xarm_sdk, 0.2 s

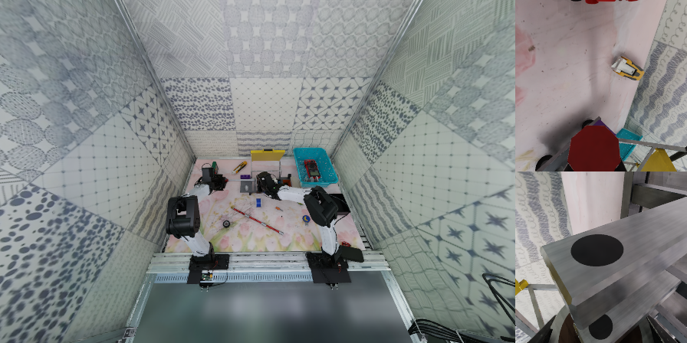R 459 37 99, 78 29 -55, -58 0 -82, 63. L 454 266 101, 66 -34 -67, 71 0 70, 18. Camera -113 57 887, 63 -1 -77, -1 -100 0
right.set_servo_cartesian([459.1, 37.4, 99.3, -124.2, 9.8, -76.2])
right.set_gripper_position(579)
left.set_servo_cartesian([454.2, 266.0, 101.4, 133.4, 14.2, 75.8])
left.set_gripper_position(165)

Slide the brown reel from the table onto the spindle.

right.set_servo_cartesian([460.0, 35.4, 100.2, -123.9, 9.8, -76.2])
right.set_gripper_position(206)
left.set_servo_cartesian([454.0, 249.3, 101.4, 133.5, 13.8, 75.8])
left.set_gripper_position(33)
